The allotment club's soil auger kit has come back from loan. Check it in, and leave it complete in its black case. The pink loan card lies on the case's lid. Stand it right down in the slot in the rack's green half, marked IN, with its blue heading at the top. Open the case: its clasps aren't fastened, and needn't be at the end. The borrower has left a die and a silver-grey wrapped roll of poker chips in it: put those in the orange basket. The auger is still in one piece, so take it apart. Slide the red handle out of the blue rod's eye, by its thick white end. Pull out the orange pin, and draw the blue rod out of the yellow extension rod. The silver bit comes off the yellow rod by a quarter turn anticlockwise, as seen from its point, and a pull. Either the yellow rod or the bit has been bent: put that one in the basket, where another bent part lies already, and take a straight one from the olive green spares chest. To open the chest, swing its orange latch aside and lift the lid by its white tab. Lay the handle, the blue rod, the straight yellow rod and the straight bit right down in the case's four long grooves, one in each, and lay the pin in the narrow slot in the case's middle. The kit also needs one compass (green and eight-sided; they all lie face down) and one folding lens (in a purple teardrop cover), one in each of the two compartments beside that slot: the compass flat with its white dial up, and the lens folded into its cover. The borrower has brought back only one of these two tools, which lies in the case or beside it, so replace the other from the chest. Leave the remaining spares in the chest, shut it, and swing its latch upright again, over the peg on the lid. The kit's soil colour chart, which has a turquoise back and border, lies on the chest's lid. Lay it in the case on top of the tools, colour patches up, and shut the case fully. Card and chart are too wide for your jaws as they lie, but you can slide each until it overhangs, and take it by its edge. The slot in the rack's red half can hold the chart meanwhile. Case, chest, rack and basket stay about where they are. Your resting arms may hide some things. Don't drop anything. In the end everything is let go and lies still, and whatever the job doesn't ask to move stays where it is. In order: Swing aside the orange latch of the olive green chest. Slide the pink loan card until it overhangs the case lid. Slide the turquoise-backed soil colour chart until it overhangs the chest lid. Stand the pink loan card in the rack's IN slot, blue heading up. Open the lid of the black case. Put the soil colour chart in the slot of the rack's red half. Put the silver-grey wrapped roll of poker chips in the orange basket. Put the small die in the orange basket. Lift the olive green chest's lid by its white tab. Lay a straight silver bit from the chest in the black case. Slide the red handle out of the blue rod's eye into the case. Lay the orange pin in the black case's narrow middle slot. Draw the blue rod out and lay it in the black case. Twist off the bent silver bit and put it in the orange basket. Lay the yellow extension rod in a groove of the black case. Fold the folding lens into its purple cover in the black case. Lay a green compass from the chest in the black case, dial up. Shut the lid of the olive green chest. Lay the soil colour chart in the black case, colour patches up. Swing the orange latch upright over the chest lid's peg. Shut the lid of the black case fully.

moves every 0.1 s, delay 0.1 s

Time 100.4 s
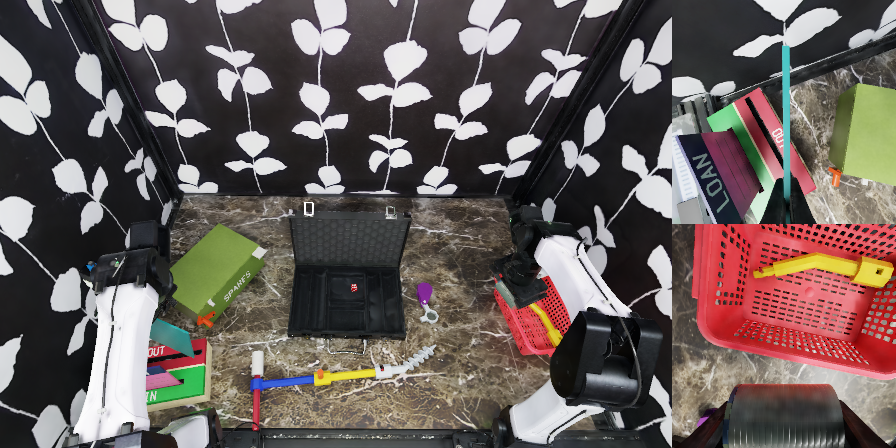C550 R604688355517598507533501406065 L401662330450586511532506595004

R533498499502510500490 L489502492500486498497
R530503500502509500490 L489503491500485497497
R530507500502509500490 L489504490500483496497
R529507500503509500490 L487504490500482496497
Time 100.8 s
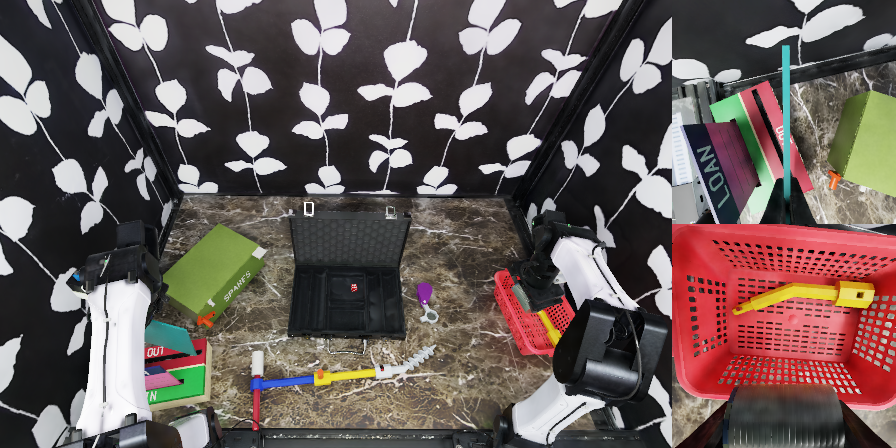C550 R615692354518598504520501402065 L399663327454589507520503598004

R523515500503507500490 L487505489500480495497
R514521503504504499490 L487506488501478494497
R506513505504501499490 L489505490500483496497
R504513505504500499490 L491505491499485497497
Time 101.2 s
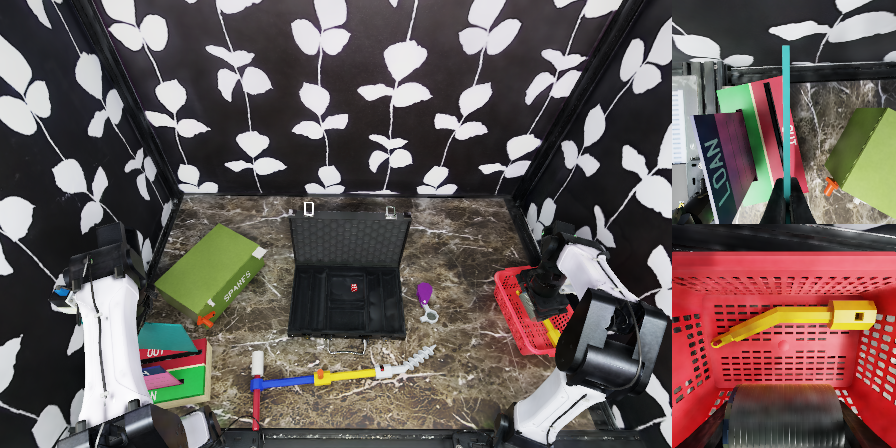C550 R621701352517599501512499401065 L395664324461592501501499600004

R505509507505500499490 L492505493499488497497
R504510505504500499490 L491505492498487497497
R504507504503500499490 L492504493498489499497
R503504504503500499490 L493505495498492500497
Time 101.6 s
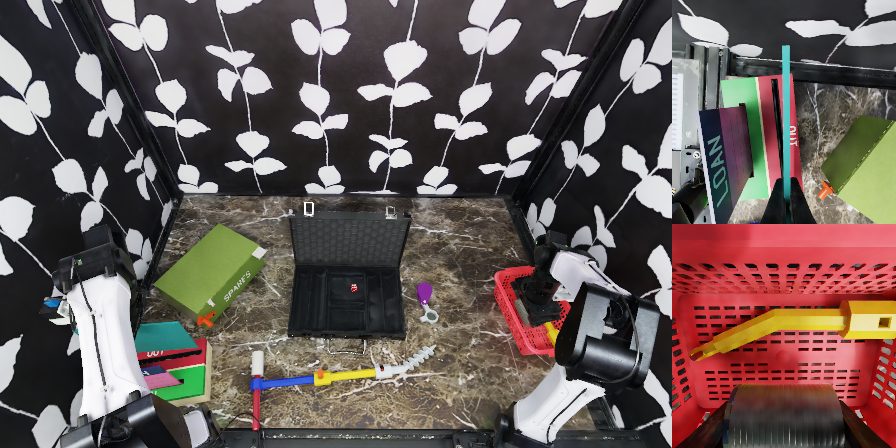C550 R621710352517599501512499401065 L394666323466594499489497599004

R504500505504500499490 L494507496497494501497
R504499504503500499490 L494509495497495501497
R503499504 L495511495496496501497
R503498503 L494513495496496501497
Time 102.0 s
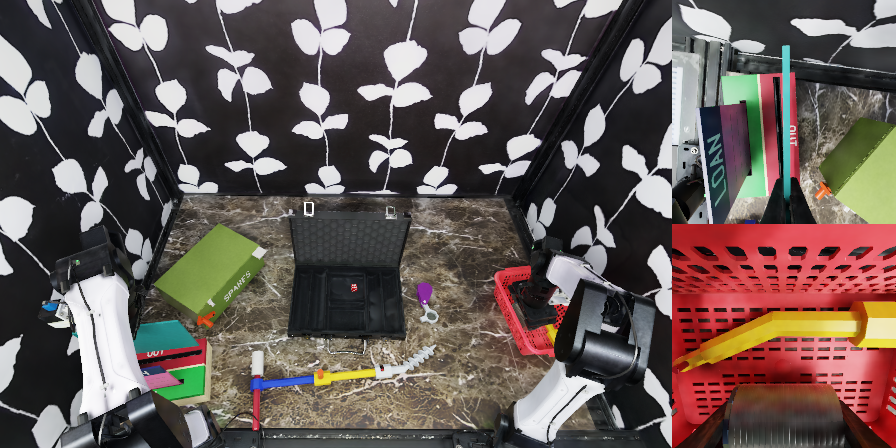C550 R621713352518598502512500401065 L394667323467594499487497599004

R503498502 L494512495496496502497
R503496502 L493510496497496502497
R502495501501500500490 L494508496497496502497
R502495499 L494505496497496502497
